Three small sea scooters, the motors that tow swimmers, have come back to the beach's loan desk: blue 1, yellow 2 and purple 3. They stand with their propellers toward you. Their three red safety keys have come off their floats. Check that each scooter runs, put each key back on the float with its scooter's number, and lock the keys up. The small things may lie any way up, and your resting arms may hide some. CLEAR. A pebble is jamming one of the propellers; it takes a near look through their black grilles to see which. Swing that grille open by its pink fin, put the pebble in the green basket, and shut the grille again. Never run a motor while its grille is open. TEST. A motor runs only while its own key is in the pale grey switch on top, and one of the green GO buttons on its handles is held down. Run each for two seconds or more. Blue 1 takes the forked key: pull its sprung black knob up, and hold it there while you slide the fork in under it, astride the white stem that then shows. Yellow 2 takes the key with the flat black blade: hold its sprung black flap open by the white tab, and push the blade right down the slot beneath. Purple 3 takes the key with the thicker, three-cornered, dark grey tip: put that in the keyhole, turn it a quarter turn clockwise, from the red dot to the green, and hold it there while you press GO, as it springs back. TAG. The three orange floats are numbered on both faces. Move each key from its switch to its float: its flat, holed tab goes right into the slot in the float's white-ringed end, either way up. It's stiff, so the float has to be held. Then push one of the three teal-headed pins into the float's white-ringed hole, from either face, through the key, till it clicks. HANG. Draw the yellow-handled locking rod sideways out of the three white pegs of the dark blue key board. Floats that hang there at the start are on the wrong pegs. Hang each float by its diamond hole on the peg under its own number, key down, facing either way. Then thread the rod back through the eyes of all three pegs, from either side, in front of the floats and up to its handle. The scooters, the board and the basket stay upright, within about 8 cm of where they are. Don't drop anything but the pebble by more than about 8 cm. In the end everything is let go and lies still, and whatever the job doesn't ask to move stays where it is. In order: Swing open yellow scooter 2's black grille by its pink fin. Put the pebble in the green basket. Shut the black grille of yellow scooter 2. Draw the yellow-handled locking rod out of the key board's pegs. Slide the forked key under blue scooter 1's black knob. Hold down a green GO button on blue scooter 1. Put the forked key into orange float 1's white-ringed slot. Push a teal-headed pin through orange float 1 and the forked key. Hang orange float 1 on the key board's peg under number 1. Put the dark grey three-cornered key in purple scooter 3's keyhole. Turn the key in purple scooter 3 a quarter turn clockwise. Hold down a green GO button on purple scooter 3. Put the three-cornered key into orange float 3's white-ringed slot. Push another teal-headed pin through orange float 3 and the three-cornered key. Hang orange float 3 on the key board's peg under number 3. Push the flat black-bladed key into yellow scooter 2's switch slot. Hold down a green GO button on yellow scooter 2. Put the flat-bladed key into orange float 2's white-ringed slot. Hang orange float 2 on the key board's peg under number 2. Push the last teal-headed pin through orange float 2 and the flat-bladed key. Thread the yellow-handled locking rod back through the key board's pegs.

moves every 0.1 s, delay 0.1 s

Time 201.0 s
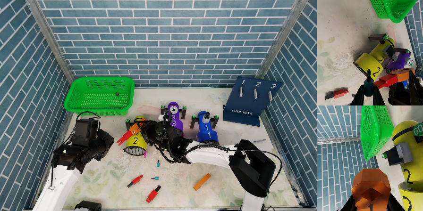C551 R476677360431530566519595477040 L449672340520580557554443561012

R501502501
hold
hold
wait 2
R498489496498496498490 L502493492503507502490
R497478493496492497490 L504485483506514504490
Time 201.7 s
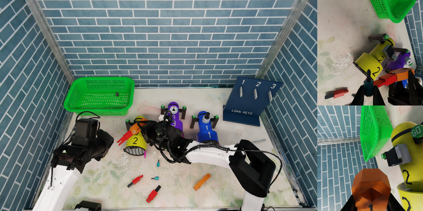C551 R476678360432531567520595477040 L449672340520580557555443561012

R497469488493489495490 L506481476509520506490
R500467483492486494490 L508480473511523507490
R503479479489485492490 L510486474510524508490
R505494475487483489490 L511491475509525509490
R506508473485483487490 L511495477508525510490
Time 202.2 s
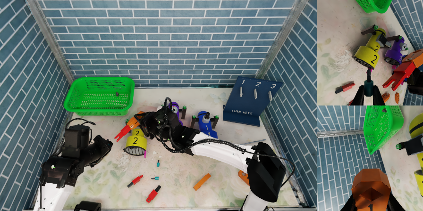C551 R476662357426535557524594474040 L451665331529574561570440539012

R506513471484482487490 L511497478509525510490
R507513470483482488490 L512500480509526509490
R508511470483482489490 L513501480510526509490
R508511470483483490490 L514505481510526509490
R508513470483483491490 L515508482509526508490
